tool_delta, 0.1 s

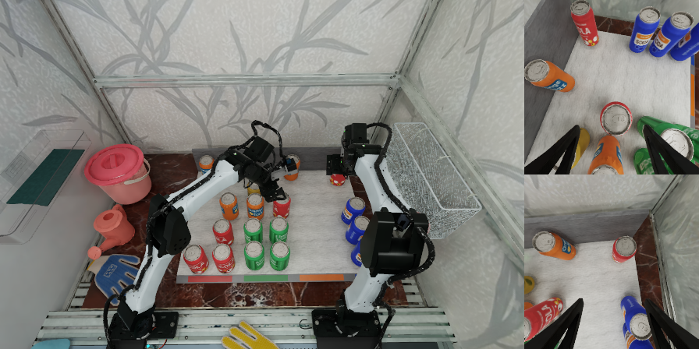R 279 660 579, 9 84 54, 99 -4 -11, 80. L 57 699 522, 59 79 16, 25 1 -97, 80. Camera 877, -1 77 64, 100 1 0

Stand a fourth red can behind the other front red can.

R486494508507494498501 L497506508497501502501
